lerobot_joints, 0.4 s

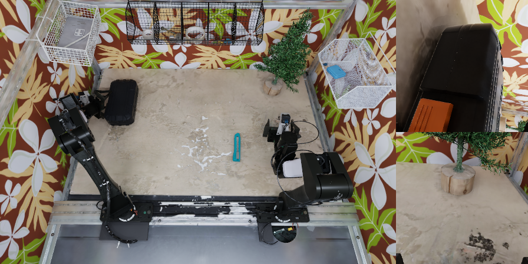R joints 2 85 11 62 12 -3, 355 -325 112, 96 -18 -22, -16 -98 10, 91. L joints 33 132 81 10 57 -46, 516 460 56, 79 -49 -37, 23 -32 92, 91. Camera -170 25 980, 48 0 -88, 0 -100 0
{"right_j1.pos": 1.6, "right_j2.pos": 84.8, "right_j3.pos": 10.7, "right_j4.pos": 61.8, "right_j5.pos": 12.5, "right_j6.pos": -3.2, "right_grip.pos": 100, "left_j1.pos": 32.7, "left_j2.pos": 131.7, "left_j3.pos": 80.6, "left_j4.pos": 9.8, "left_j5.pos": 56.9, "left_j6.pos": -46.2, "left_grip.pos": 100}

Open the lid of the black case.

{"right_j1.pos": 1.6, "right_j2.pos": 84.8, "right_j3.pos": 10.7, "right_j4.pos": 61.8, "right_j5.pos": 12.5, "right_j6.pos": -3.2, "right_grip.pos": 100, "left_j1.pos": 32.6, "left_j2.pos": 131.7, "left_j3.pos": 80.7, "left_j4.pos": 9.1, "left_j5.pos": 57.5, "left_j6.pos": -46.0, "left_grip.pos": 100}
